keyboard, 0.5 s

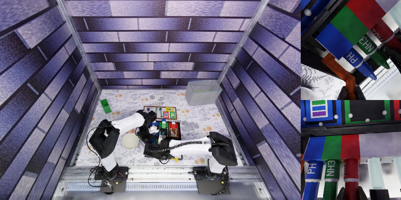R 63 826 274, -1 90 43, 99 8 -13, 16. L -19 806 301, 16 93 -32, 65 -34 -68, 14. Camera 886, 0 76 65, 100 0 0

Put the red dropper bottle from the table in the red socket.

R> r1 w2 i1 z15 L> x14
